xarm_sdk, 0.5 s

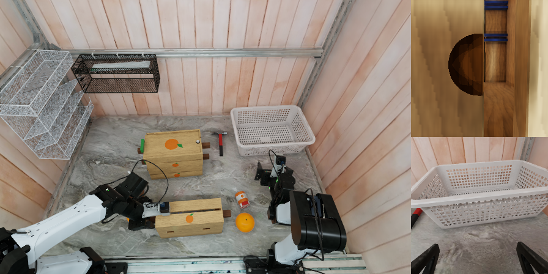R 366 -346 99, 97 -6 -24, -7 -100 -3, 94. L 160 126 68, 2 -40 -92, -100 -6 1, 50. Camera -119 -62 882, 63 -1 -77, -2 -100 0
right.set_servo_cartesian([365.9, -346.2, 98.7, -172.2, -76.1, -11.9])
right.set_gripper_position(850)
left.set_servo_cartesian([159.9, 125.5, 68.0, 179.6, -23.3, -86.3])
left.set_gripper_position(452)

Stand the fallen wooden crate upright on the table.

right.set_servo_cartesian([365.9, -346.2, 98.7, -172.1, -76.1, -11.9])
left.set_servo_cartesian([159.9, 125.2, 68.1, 179.5, -23.4, -86.3])
left.set_gripper_position(0)
